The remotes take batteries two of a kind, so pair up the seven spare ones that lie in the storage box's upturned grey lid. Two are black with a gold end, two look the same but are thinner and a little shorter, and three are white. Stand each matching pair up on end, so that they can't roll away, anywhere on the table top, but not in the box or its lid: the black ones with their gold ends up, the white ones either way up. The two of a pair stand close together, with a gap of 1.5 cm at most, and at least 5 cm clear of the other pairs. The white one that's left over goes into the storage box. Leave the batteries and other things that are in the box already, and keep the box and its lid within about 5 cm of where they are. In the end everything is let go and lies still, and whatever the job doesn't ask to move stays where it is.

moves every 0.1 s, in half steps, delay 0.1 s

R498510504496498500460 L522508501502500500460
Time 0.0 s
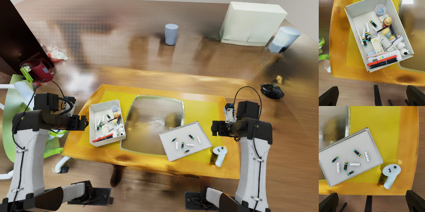C552 R582643329502588547600500494093 L406643333504587548600497496092

R498520508492498498460 L544518501504500500460
R497528512488496499460 L562520500508498500460
R495534512488494499477 L562514496512494501476
R495546518482494497489 L588522497516490501488
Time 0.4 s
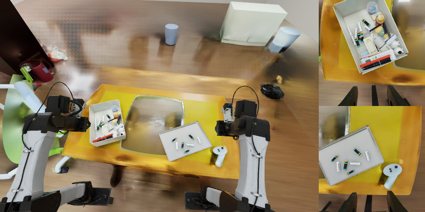C552 R582646331501590543600501496032 L417648333507587548600497491031

R493558524478490497500 L616536499518488501500
R494568530474490496500 L632548498518484499500
R494570530474488496500 L626550501518478499500
R494568530476488493500 L620548505518474499500
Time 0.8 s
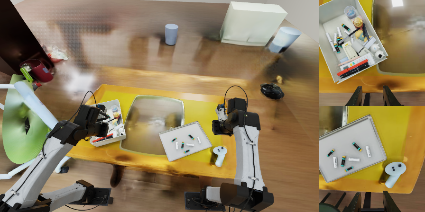C552 R580657335499596529600500501031 L442657332510583555599498485030

R496566530476488493500 L621550511518474499500
R496566530476488493500 L625556515518474501500
R496566532476488495500 L627554513518476501500
R496564532478486495500 L629550514520478499500
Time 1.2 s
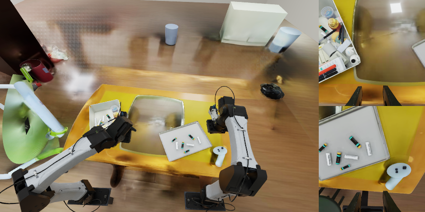C552 R579669339500599513600500506031 L467668332507580559599500488030

R496560536478486495500 L633544516522480497500
R494556538480486493500 L644530522524482495500
R494554540480486493500 L652520523523486491500
R494552536480486495500 L654520523523486489500
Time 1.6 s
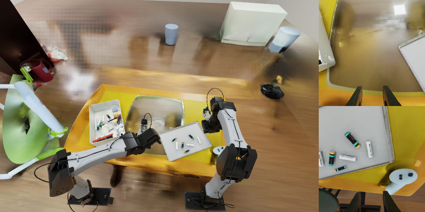C552 R578681344501600498599500512031 L491681332502577563600504491030

R496554536480486495500 L653522521523488489500
R496556532480486495500 L657526519521490491500
R496558530480486495500 L659528519519490491500
R497552524482488495500 L637530516518492493500
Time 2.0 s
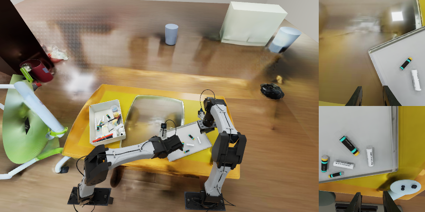C552 R577692348502599483598501518031 L517691334502574568600504493029

R499546520484488495500 L619528515516492491500
R501536516492492496500 L587528515514492493500
R501530514498494498500 L569530516514494493500
R501522512 L541528514512496495500
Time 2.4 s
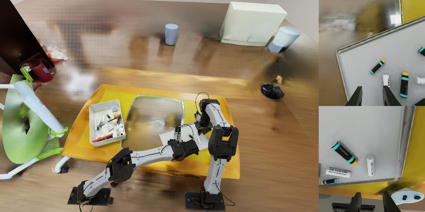C552 R577699349504597475598501521031 L534700335502571570600502495029

R500524506 L525526511510496495500
R500524500 L519514511510496495500
R500522498 L515508509510496495500
R500516500 L512502507510498495500
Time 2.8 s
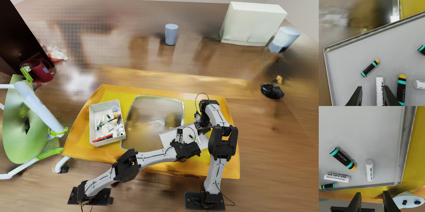C552 R577701350504597477598501521031 L535705336501571570600503496029

R500514500 L512494507510498495500
R500512498 L504494506508498500500
R500512498 L502496504506498502500
R500512500 L502496504506498502500
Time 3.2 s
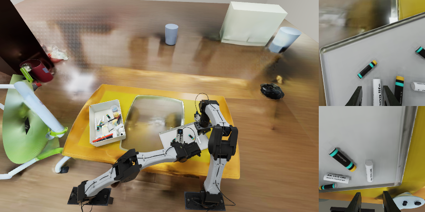C552 R577701350504597477598501521031 L537705336503570571600501496029

R500512500 L504496504508498500500
R500512500 L504494504508498500500
R500512500 L504496504508498500500
R500510500 L504496504506498500500
R500510500 L504496504506498500500
R500510500 L504496504506498500500
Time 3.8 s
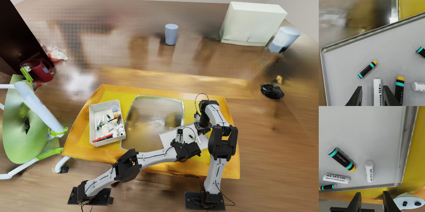C552 R577702350504597477598501522031 L536705336502570571600501496029

R500508500 L504496504506498500500
R500508500 L504496504506498500500
R500508500 L504496504506498500500
R500508500 L504496504506498500500
R500508500 L504496504506498500500
R500506500 L506494502
R498504500 L506492500
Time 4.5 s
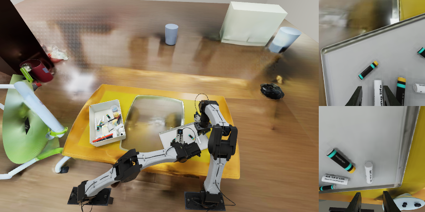C552 R577703350505597476597501522031 L536706337501569572600502497029

L506492500
L504492502
L504492502
L504492502
L504492502
L504492502
L504492502
L504494502
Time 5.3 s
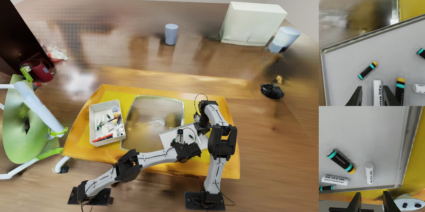C552 R577703350505597476597501523031 L537705337501568573600501497029

L502496500
hold
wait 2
R500516494 L504514494
R497534490502504500500 L505526490
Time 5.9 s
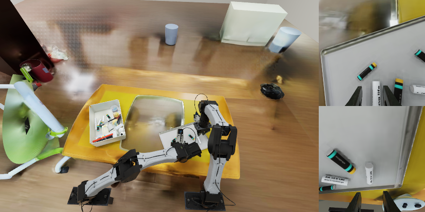C552 R577704350505597477597501523031 L537704337502568573600501497029

R497536486 L507530490
R495524486 L505530490
R496516494 L502534494
R498516498 L500536498
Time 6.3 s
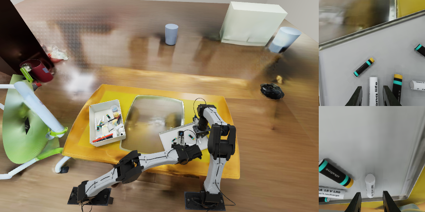C552 R576711348505597475597501523031 L539708335503568573600500497029

R498514500 L494542498
R500516498 L488548497
R500514498 L486546497498500506500
R500510498 L488538497498500506500
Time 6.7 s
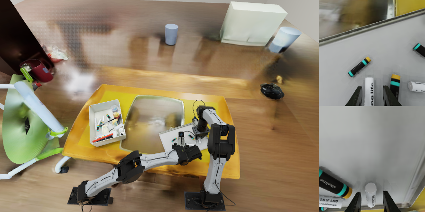C552 R576714348505597477597500523031 L540711336504567574600498497029

R500506498 L488530497498500506500
L488524497
R498500500 L488524497498500506500
L486526497498500506500
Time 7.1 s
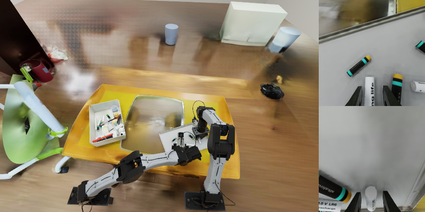C552 R576715348505597477597501523031 L539712336503567574600498497029

L486524497498500506500
L488522497498500506500
L488520499
L490520499
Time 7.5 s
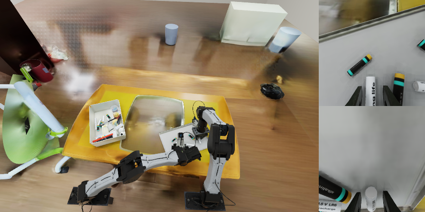C552 R576715348505597477597500523031 L539712335503567574600499497029

L490520497
L490518499
L490518499
L490520499
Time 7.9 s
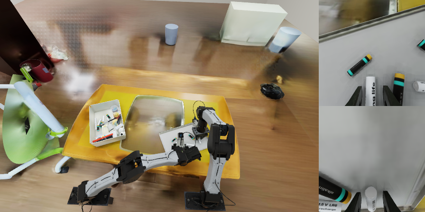C552 R576715348505597477598500521031 L539712335503567574600499497029

L490518499
L490518499
L490518499
L490518499
L490518499
L490518499
L492514498
L496508500
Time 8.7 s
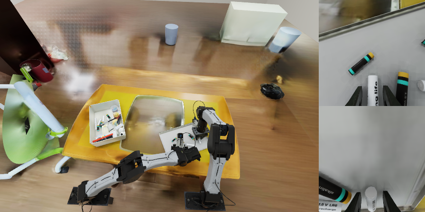C552 R576715348505597477598500521031 L538714335502568573600501497029

hold
hold
hold
R500498502500500500469 L498500500500500500471
R500498502500500500469 L498500500500500500471
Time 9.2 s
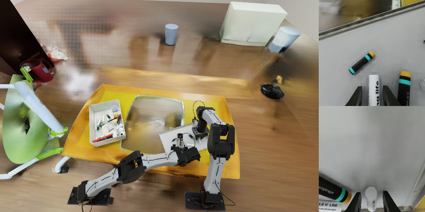C552 R576715348505597477598500521013 L538715335502568574600501497013

R500498502500500500488 L498500500500500500488
R500498502500500500488 L498500500498500500488
R500498502500500500488 L498500500498500500488
R500478508502500500490 L504470500498500498490
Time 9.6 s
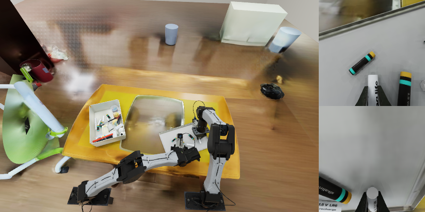C552 R576715348505597477598500521013 L538715335502567574600501497013

R501460514504500500490 L508438502500500496490
R501446514508498502490 L506414504500500492490
R500442508512496503490 L508396508501498488490
R476428507525494511490 L455388517499496490490
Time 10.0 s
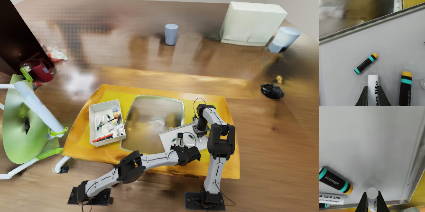C552 R576711350505597477598500521013 L535712335497569573600507497013

R453404513539490518490 L413372527499494484490
R416410511547486523490 L366376536497492486490
R392438504546484525490 L344388545497490486490
R379472493538484526490 L336414542494490492490
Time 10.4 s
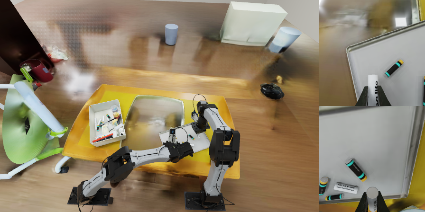C552 R566700354498600502596501529013 L517700338496569572600503503013

R381490487532488528490 L334438532490492499490
R385486491532492528490 L340446531490494499490
R385478495536492528490 L344440535492494494490
R386474499538492528490 L348438541492494494490
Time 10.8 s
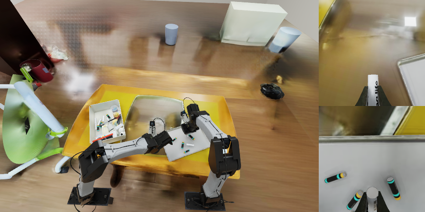C552 R546700356485596522592505538013 L488695344488573568599506511013

R387474495536492528490 L350438545492494494490
R391478494534492528490 L353446551490494495490
R393480494534492526490 L355450553490496497490
R395480494534492526490 L359454558490496497490
